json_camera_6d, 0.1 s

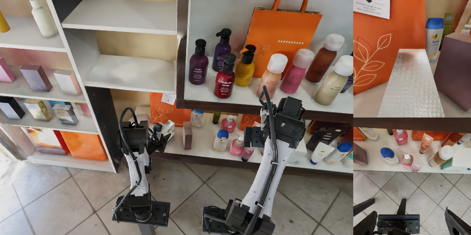R 290 81 782, 7 20 98, 99 6 -8, 92. L -51 79 1103, 59 -48 65, 80 45 -39, 30. Camera 955, 1 -65 -76
{"right": {"position": [0.290, 0.081, 0.782], "rotation": [0.077, -0.978, 0.192, 0.994, 0.062, -0.085], "gripper": 0.092}, "left": {"position": [-0.051, 0.079, 1.103], "rotation": [0.108, -0.749, -0.654, 0.801, 0.455, -0.389], "gripper": 0.030}}

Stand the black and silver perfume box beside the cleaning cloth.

{"right": {"position": [0.290, 0.080, 0.782], "rotation": [0.078, -0.978, 0.191, 0.994, 0.062, -0.085], "gripper": 0.092}, "left": {"position": [-0.053, 0.080, 1.104], "rotation": [0.106, -0.758, -0.643, 0.809, 0.442, -0.388], "gripper": 0.064}}
